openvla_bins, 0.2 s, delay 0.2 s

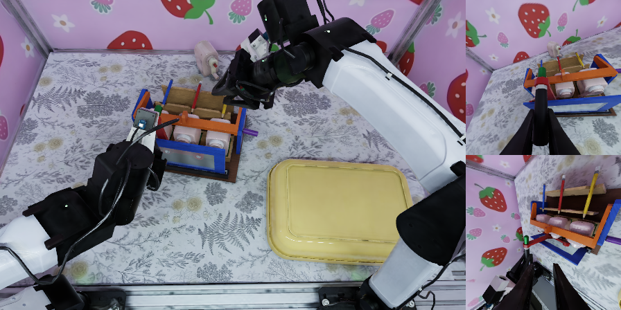R -18 -120 566, -71 15 69, 68 41 61, 27. L -174 -26 580, 0 -58 81, 94 28 20, 18. Camera 696, 3 -47 -88

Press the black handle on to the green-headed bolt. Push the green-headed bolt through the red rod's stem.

128 128 128 128 128 128 77 128 128 128 128 128 128 0
